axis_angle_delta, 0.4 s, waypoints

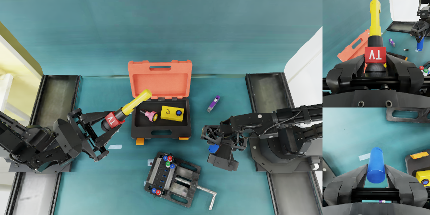R -1 -209 113, 0 4 -100, 30 95 4, 32. L 17 140 321, 62 -75 -23, -78 -56 -26, 40. Camera -202 -7 873, 42 1 -91, 0 -100 -2

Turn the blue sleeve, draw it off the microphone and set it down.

right position: 0.0 -0.7 -2.2; rotation: -0.87 -0.33 0.36 2.6; gripper: 0.0
left position: 0.0 0.0 0.0; gripper: 0.0
